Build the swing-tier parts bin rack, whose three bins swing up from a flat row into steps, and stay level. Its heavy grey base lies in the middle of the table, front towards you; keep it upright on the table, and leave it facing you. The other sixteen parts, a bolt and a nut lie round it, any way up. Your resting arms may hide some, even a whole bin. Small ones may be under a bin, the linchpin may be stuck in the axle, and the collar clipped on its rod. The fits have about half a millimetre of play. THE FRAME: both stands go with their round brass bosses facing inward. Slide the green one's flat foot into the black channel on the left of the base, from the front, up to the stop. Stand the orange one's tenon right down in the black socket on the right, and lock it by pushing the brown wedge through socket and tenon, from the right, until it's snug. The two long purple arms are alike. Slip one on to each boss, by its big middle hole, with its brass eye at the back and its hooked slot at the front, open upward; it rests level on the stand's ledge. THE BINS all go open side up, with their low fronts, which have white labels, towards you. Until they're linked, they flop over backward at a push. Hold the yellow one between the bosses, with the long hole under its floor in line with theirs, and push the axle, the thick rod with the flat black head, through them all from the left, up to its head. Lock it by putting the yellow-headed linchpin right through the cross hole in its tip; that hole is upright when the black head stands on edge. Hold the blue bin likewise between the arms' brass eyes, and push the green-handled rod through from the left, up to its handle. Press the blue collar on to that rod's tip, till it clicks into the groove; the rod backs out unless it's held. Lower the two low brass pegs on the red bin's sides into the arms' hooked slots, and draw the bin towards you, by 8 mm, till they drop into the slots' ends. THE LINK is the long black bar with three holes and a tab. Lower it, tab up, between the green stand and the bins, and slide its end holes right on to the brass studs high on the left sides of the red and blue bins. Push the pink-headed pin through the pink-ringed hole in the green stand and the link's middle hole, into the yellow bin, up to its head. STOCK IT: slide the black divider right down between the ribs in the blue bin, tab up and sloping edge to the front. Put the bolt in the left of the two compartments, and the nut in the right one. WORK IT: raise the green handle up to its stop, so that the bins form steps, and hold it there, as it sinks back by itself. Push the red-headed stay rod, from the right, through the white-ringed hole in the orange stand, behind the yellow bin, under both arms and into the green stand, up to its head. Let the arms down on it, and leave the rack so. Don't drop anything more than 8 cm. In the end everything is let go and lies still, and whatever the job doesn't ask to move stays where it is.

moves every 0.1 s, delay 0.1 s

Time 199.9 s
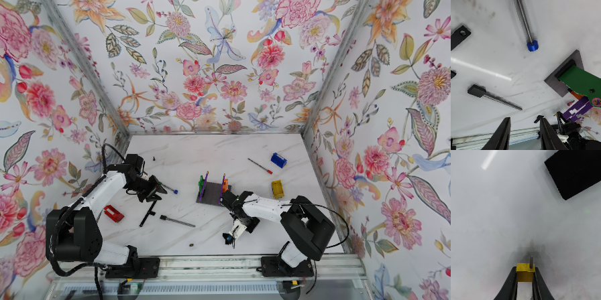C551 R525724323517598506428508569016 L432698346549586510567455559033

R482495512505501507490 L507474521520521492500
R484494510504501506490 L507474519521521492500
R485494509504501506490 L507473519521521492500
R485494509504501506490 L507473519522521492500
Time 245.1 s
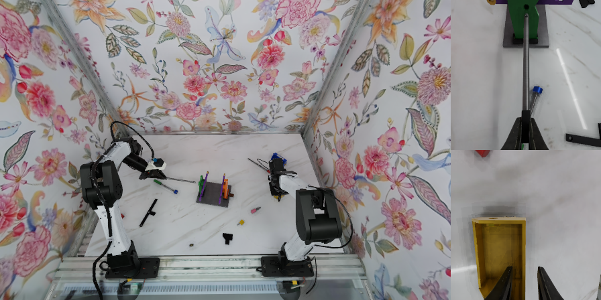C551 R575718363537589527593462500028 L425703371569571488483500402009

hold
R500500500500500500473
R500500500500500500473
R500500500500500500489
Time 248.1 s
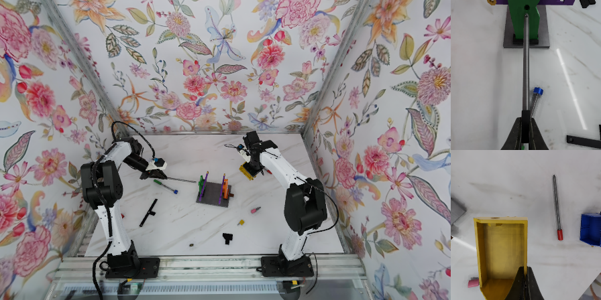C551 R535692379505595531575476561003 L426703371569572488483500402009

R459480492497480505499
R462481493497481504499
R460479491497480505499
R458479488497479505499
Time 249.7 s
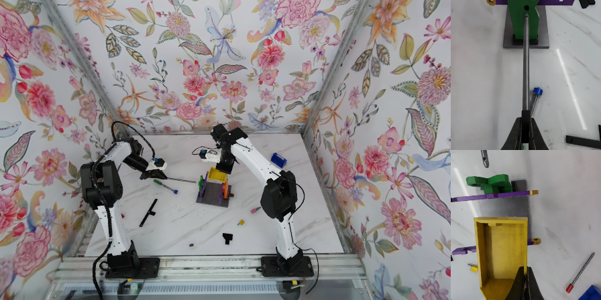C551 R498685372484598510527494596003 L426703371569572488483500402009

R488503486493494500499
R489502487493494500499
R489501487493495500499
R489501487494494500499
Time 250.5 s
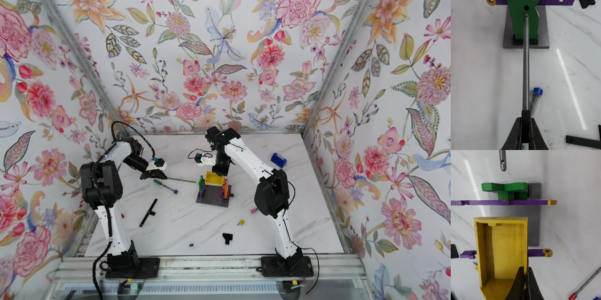C551 R494689369486599502520500598003 L426703371569572488483500402009

R495497492497498501499
R495497492497498501499
R495497492497498501499
R495497492497498501499
R495497492497498501499
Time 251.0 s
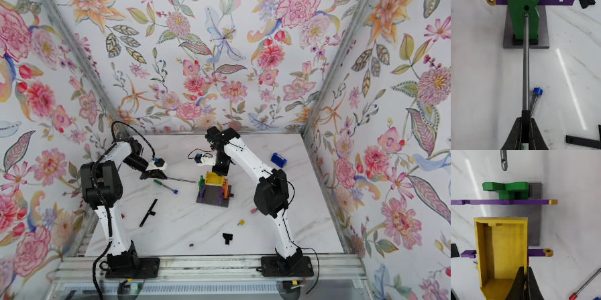C551 R494689369487599502519501598003 L426703371569572488483500402009

R495497492498499502499
R495497493498499502499
R495497493498499502499
R495496492498498502499
R495496492498498502499
R495496492498499502499
R495496492498499502499
R495496492498499502499
R495496492498499501499
R495496492498499501499
R495496494
R496496494
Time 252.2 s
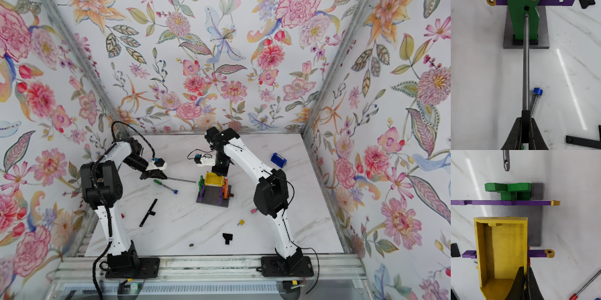C551 R494689368487599501519502598003 L426703371569572488483500402009

R497496495
R497496495
R497496495
R497496495
R497496495
R497496495
R498497497
R499498498
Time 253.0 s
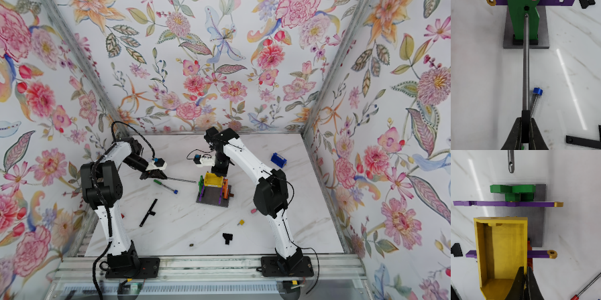C551 R493689367486599500518503598003 L426703371569572488483500402009

R500498499
hold
R499502500 L502500499
R499504499 L503500499
R498506499499500501499 L504500499
R498509499 L505500500
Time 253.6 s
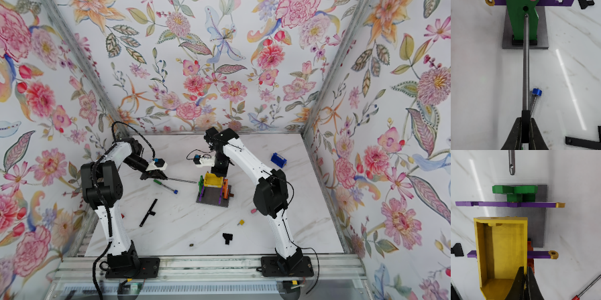C551 R493689367486599499518503598003 L426703371569571487482499402009

R497509500 L505500500
R497510500 L505500500
R498507501 L504499501
R498503501 L502499502
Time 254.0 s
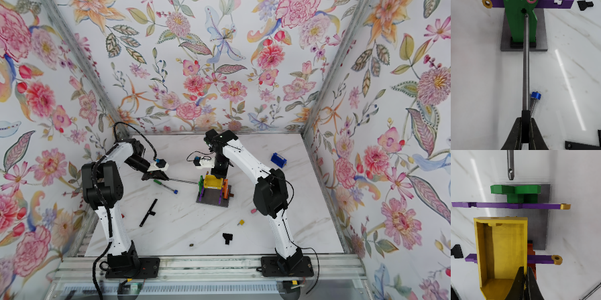C551 R492692367486599498518505598003 L428703370569571486482499402009

R498501501 L500499503
L500499502
L500500502
L500500502
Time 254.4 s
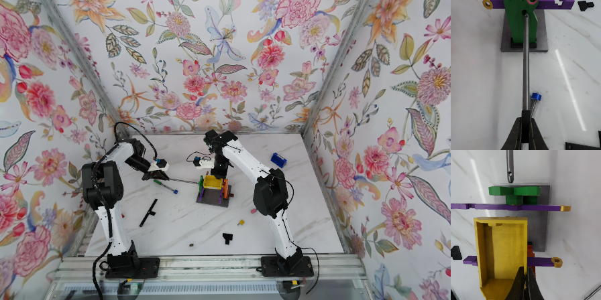C551 R492692367486599498518504598003 L428703370569571487482499402009

hold
hold
hold
R500497500
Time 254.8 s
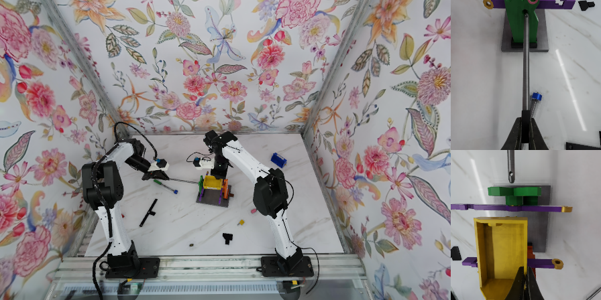C551 R492693367486599498518505598003 L428703370569571487482499402009

R500497500
R501497500
R501496500
R501497500
R501496500
R501496500
R501496500
R501496500
R501496500
R501496500
R501496500
R501496500
R501496500
R501496500
R501497500
R501497500
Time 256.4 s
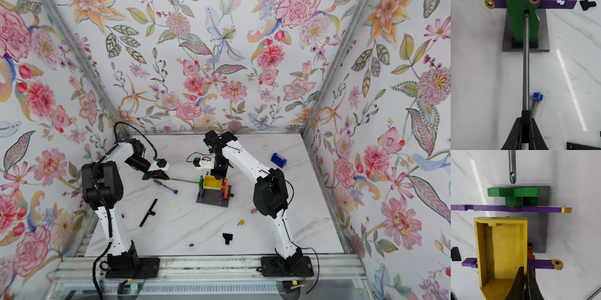C551 R492693367485599498518504598003 L428703370569572488483500402009

hold
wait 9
R500503500
R501505501
R501508502
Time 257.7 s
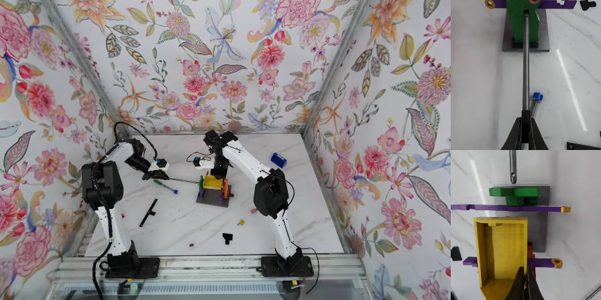C551 R492692367485599499518504598003 L428703370569572488483500402009

R500507502
R499505502
R498502502
R498502502
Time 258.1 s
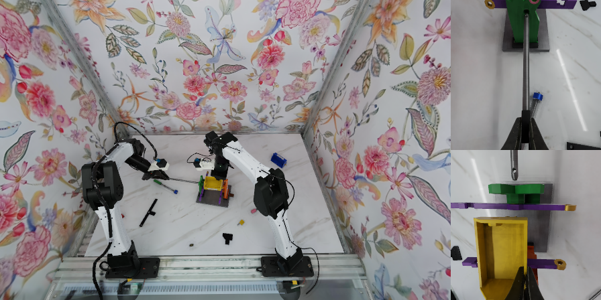C551 R492694366486599498518505598003 L428703370569572488483500402009

R498502502
R499502502
R499502502
R499502502
R499502502
R499502502
R499501502
R499501501
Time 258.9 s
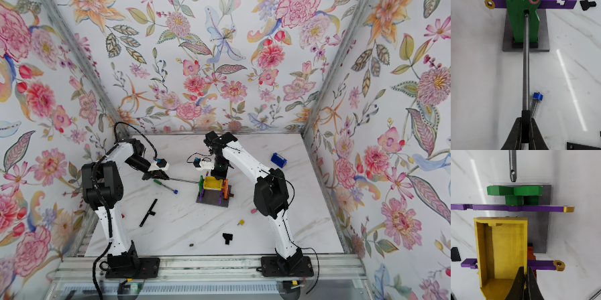C551 R492694366485599498518505598003 L428703370569572488483500402009

R499501501
R499501501
R499501501
R499501501
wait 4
R497501500 L503500499
R495501500 L507500499
R493501501 L507500499
R493501503 L504499501
R495502504500500502499 L501499502
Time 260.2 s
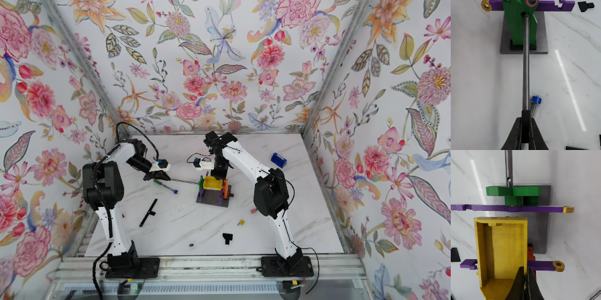C551 R492694367485599498518504598003 L430703370569571486482499402009

R497506504500501504499 L499500502
R500509502499501505499 L499500502
R500509501500501507499 L499500502
R499504504502501508499 L499500502
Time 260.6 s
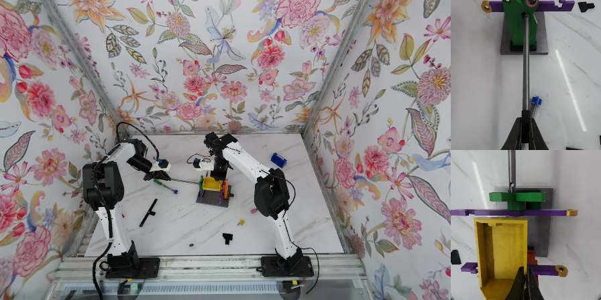C551 R491695366482598498518506598003 L430703370569571487482499402009

R500503506503500509499 L499500502
R499504506502500507499
R499505506502500505499
R500505506
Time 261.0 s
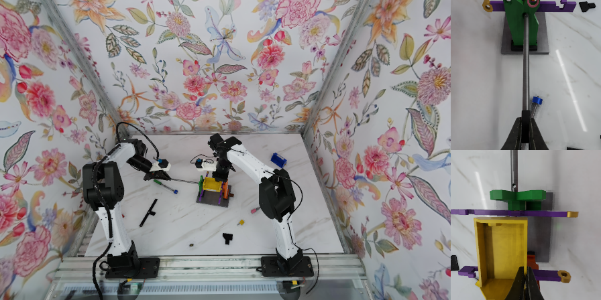C551 R491697366475597499518506598003 L430703370569572487482500402009

R500505505
R500504504
R501503504
R501502504
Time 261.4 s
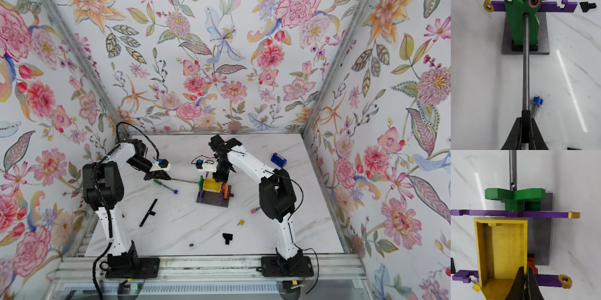C551 R491699366474597499518506598003 L430703370569571487482500402009

R501501504
R501500504
R501500503
R501499503
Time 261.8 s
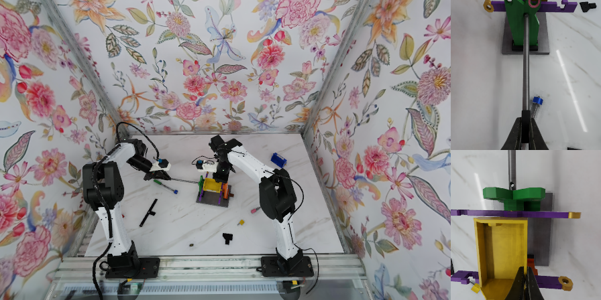C551 R491699366474597500518505598003 L430703370569571487482500402009

R501500503
R501500503
R501500503
R501500503
R501500503
R501500503
R500500502
hold
hold
hold
L501500500
L502501501
L502501501
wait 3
L501500500
L502500499
